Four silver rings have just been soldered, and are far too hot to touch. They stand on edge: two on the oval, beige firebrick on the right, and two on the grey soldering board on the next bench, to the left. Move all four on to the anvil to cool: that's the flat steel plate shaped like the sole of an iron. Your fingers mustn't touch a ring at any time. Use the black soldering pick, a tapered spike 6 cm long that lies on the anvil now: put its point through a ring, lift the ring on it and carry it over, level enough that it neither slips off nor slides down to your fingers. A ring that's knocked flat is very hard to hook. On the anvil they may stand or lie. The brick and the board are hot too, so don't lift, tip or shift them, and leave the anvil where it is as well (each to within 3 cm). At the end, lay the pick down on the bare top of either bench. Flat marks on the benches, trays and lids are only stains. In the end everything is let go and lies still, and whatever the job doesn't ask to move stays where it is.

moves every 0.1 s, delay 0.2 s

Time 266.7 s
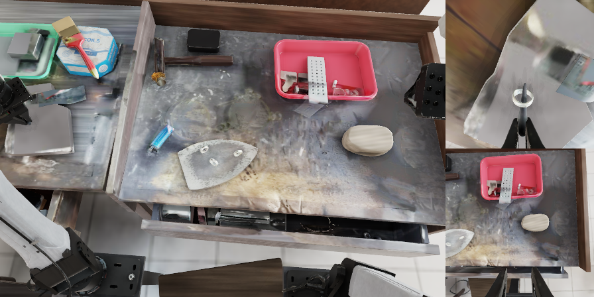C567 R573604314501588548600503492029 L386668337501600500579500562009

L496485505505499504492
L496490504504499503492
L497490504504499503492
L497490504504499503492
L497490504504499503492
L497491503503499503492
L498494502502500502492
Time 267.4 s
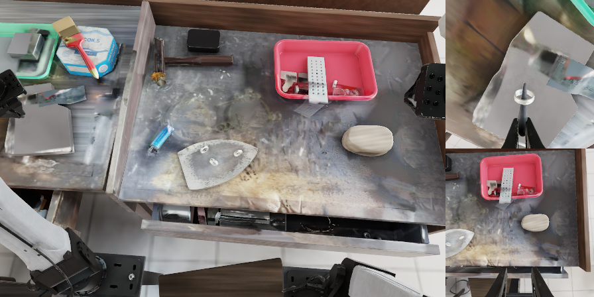C567 R573604314501588548600503492029 L385661338497600506579499562009

L499498501
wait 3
L505493499501500501492
L509484498502500503492
L519481494503504503492
L529480492503509503492
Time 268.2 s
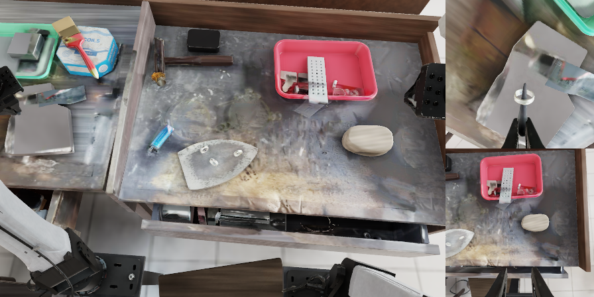C567 R573604314501588548600503492029 L384659338494599509578499562009

L535487489501516502492
L536493490500521501492
L538498488499525500492
L540500488499528500492
L546500488499529499492
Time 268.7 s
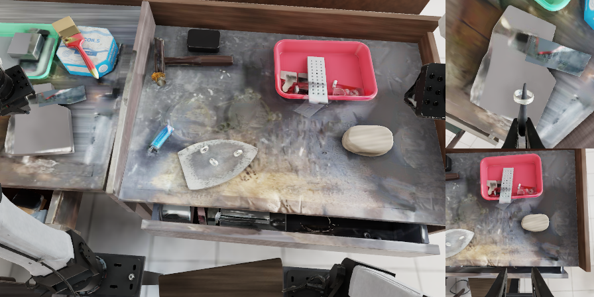C567 R573604314501588548600503492029 L394652335492599514584500553009

L549499488500530499492
L551500488500530499492
L552501486500530498492
L551501486500529498492
L551502486500529498492
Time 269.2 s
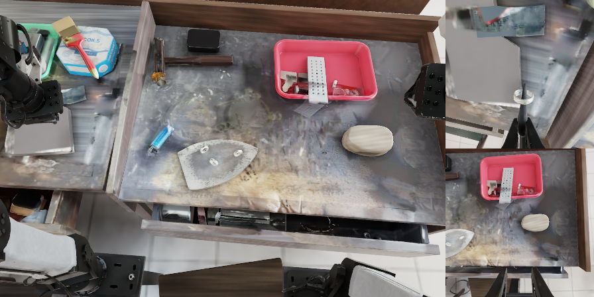C567 R573604314501588548600503492029 L413651329495599515598502519009

L552502486500529498492
L552502485499528498492
L552502485499528498492
L551502484498528498492
L551502482498528498492
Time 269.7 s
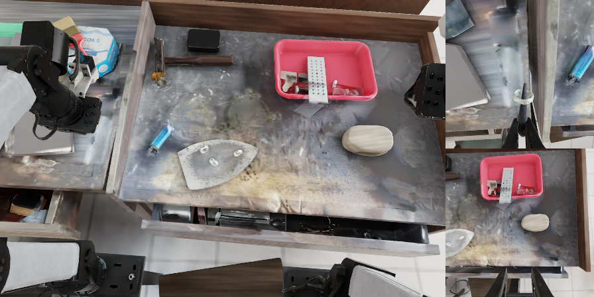C567 R573604314501588548600503492029 L433651324501599516598502483009

L551502480497527498492
L550503480497527498492
L550504480497527498492
L546507480497527498492
L543510481497527499492
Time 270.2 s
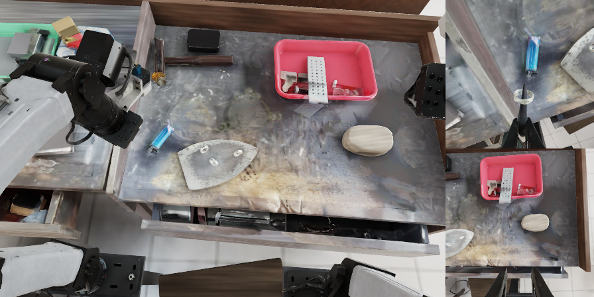C567 R573604314501588548600503492029 L453650319507598516586502449009

L537514483496526499492
L534517487497526499492
L531526490496520500492
L530532490495515501492
L525538492495509501492
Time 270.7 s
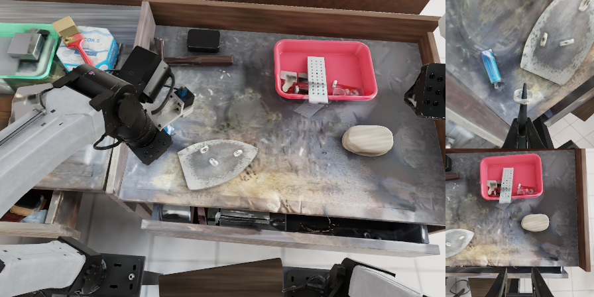C567 R573604314501588548600503492029 L468653313511599512566502425009

L520541495496505501492
L513538498497502501492
L510534500
L508526502
L506521502
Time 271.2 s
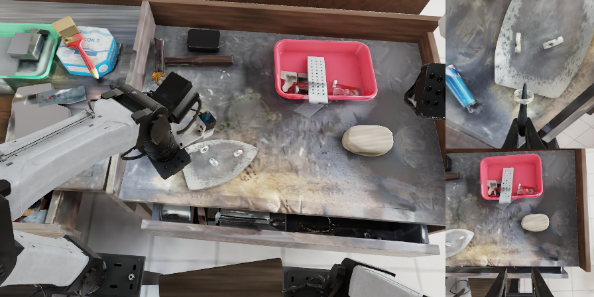C567 R573604314501588548600503492029 L474666310509599506557500418009

L505518501
L504518500
L503515498
L502512498497501501492
L502509498497501501492
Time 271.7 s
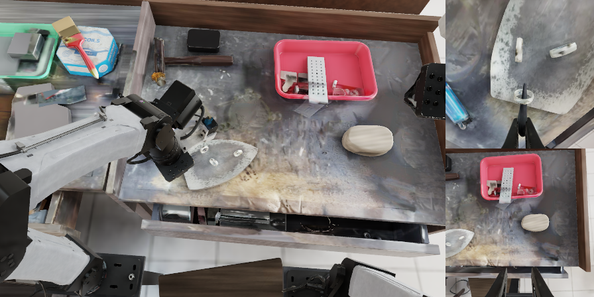C567 R573604314501588548600503492029 L475672311510599508558501418009

L502508497497501501492
L502507497
L502507497
L502506497
L502503498
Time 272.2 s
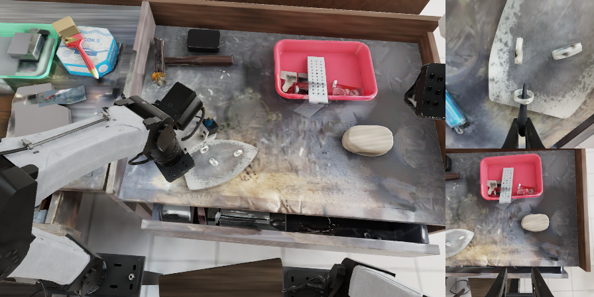C567 R573604314501588548600503492029 L475673311509599507558500418009

L502501499
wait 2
L499500499500500501492
L497500499500500502492
L493500496499500504492
L488500494498499506492
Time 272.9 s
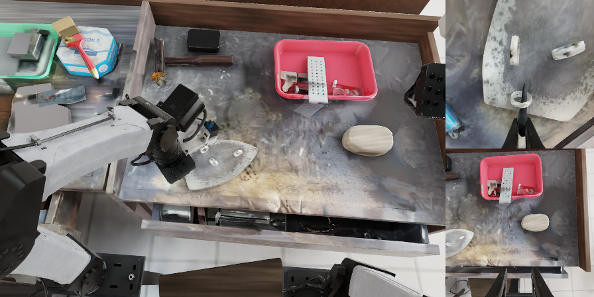C567 R573604314501588548600503492029 L476674310508599505557500418009

L485500493498499508492
L482501491497500509492
L481500490496500510492
L480500490496500510492
L482496490497500509492
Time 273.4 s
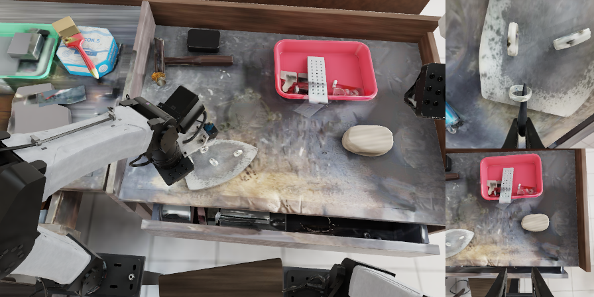C567 R573604314501588548600503492029 L474675309505600503557500418009

L484492492499500507492
L481491490498500504492
L478490488498500501492
L480491489
L481499489
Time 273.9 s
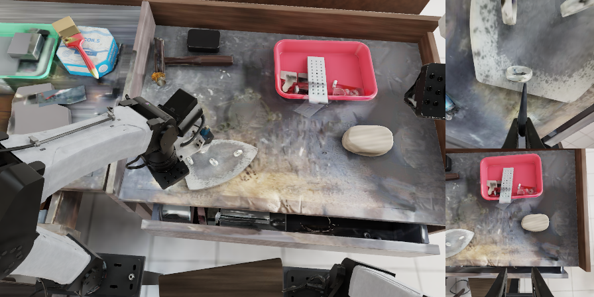C567 R573604314501588548600503492029 L470674306499600500557501418009

L485505489498501501492
L487507490
L491506495
L495504500
L497505501
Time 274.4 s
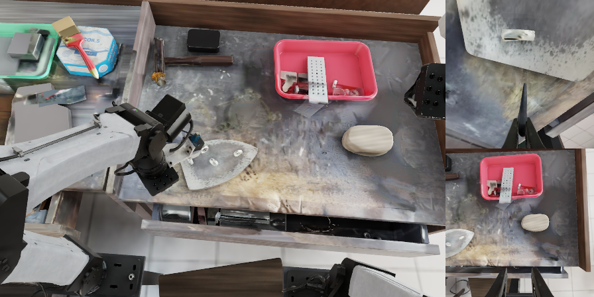C567 R573604314501588548600503492029 L465675302498600498557500418009

L496507500
L496508500
L496506500
L496503500
L496502499
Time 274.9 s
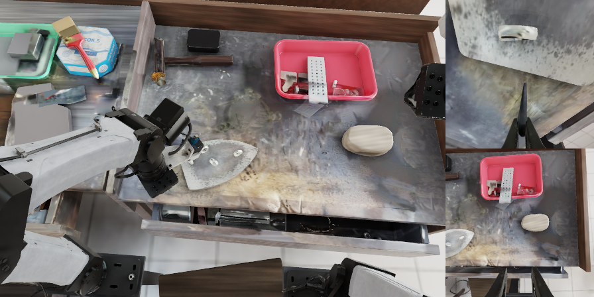C567 R573604314501588548600503492029 L465677302499600499557500418009

L495502498
L495502498
L495502497
L495502497
L497501498
L498500499
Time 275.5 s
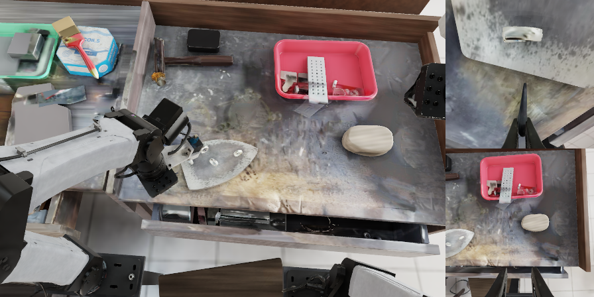C567 R573604314501588548600503492029 L464678302499600500557500418009

hold
hold
L499500499499499500515
L499500499499499500515
L500500499499499500512
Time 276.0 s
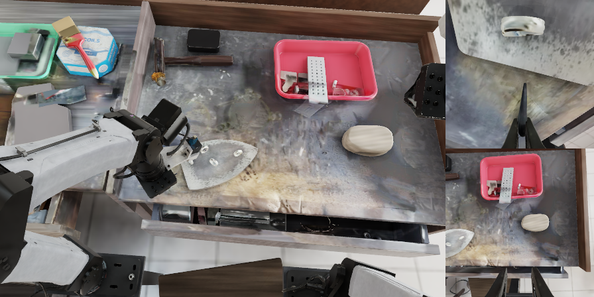C567 R573604314501588548600503492029 L464678302499600499557500418010

hold
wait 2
L501495501502500499506
L503491504504500497506
L505484507507500495500
L506477510510500493500
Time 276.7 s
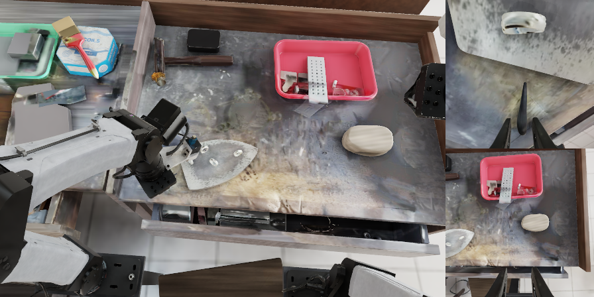C567 R573604314501588548600503492029 L464678302499600499557500418027

L503466505509500494509
L499459499506500497509
L496453494503500499514
L495449493502500499509
L494454492501500500511
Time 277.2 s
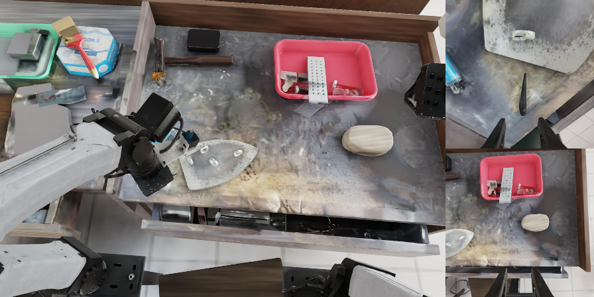C567 R573604314501588548600503492029 L464669303504600507557503418039

L493460490500500500506
L494469491499500501507
L495473492
L496477495501500500505
L497479497
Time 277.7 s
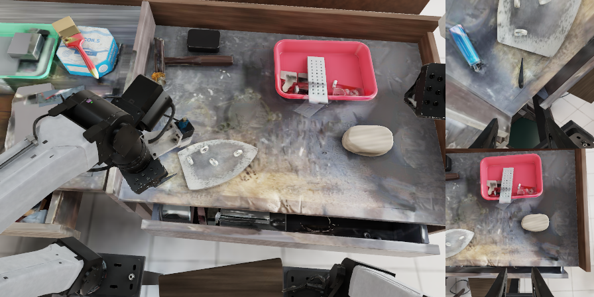C567 R573604314501588548600503492029 L463654301505600507557503418054

L499484499
L500488501503500499500
L501491503503500498500
L502491504503500498500
L502491504504500498500
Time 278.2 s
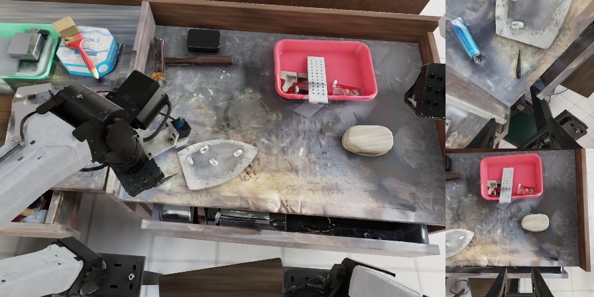C567 R573604314501588548600503492029 L462650299503600505557502418057

L502491505504500498500
L502492504504500498500
L502495503
L501498502
hold
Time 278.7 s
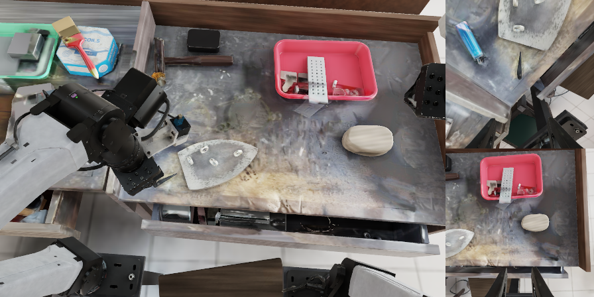C567 R573604314501588548600503492029 L462648299505600507557503418057

hold
hold
hold
hold
hold
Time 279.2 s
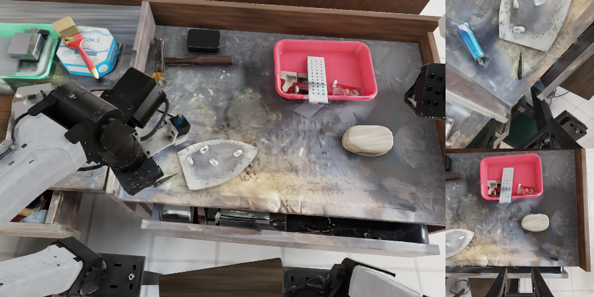C567 R573604314501588548600503492029 L462648299505600508557503418057

hold
hold
hold
hold
hold
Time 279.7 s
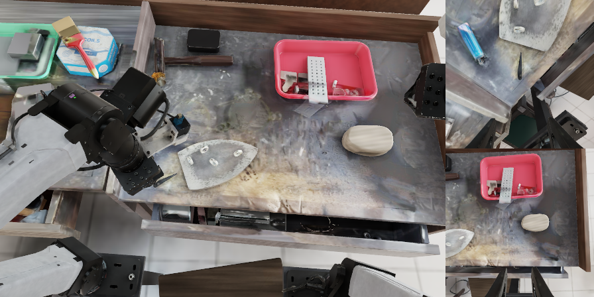C567 R573604314501588548600503492029 L462648299505600508557503418057

hold
hold
hold
hold
hold
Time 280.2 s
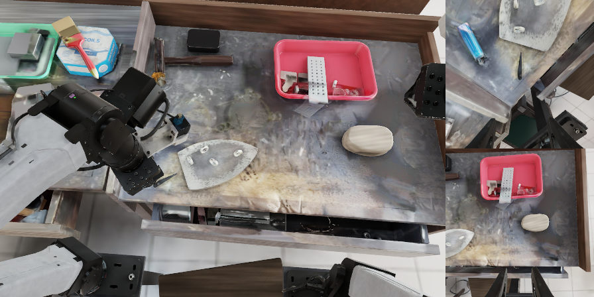C567 R573604314501588548600503492029 L462648299505600508557503418057

done
